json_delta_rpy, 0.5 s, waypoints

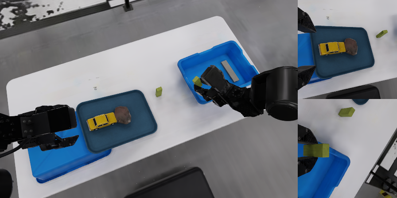R 460 -257 143, 65 5 -76, 43 -85 31, 25. L 428 220 280, 18 -29 -94, -97 13 -22, 65. Camera 237 48 817, 33 -12 -94, -35 -94 0

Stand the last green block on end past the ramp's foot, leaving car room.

{"right": {"position": {"x": -33.6, "y": 122.7, "z": -49.2}, "rotation": {"roll": 20.9, "pitch": -8.6, "yaw": -19.8}, "grip": 0.00}, "left": {"position": {"x": 0.0, "y": 0.1, "z": 0.0}, "grip": 0.63}}
